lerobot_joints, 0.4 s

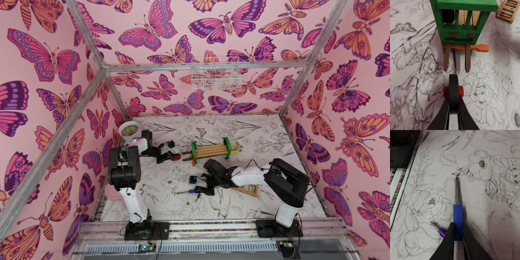R joints 53 105 50 0 -28 -30, 178 69 27, -8 69 -72, 100 6 -6, 15. L joints 4 112 69 -41 47 81, 369 210 51, 13 -73 -68, -98 -18 0, 14. Camera -125 71 887, 64 0 -77, -2 -100 -2
{"right_j1.pos": 53.4, "right_j2.pos": 105.0, "right_j3.pos": 50.0, "right_j4.pos": -0.3, "right_j5.pos": -28.1, "right_j6.pos": -29.9, "right_grip.pos": 17, "left_j1.pos": 4.5, "left_j2.pos": 112.3, "left_j3.pos": 69.5, "left_j4.pos": -40.7, "left_j5.pos": 46.9, "left_j6.pos": 81.4, "left_grip.pos": 15}

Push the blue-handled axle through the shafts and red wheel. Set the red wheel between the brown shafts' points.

{"right_j1.pos": 67.5, "right_j2.pos": 102.8, "right_j3.pos": 47.4, "right_j4.pos": 14.5, "right_j5.pos": 11.7, "right_j6.pos": 7.6, "right_grip.pos": 0, "left_j1.pos": 2.3, "left_j2.pos": 113.5, "left_j3.pos": 71.5, "left_j4.pos": -41.8, "left_j5.pos": 49.2, "left_j6.pos": 81.3, "left_grip.pos": 0}
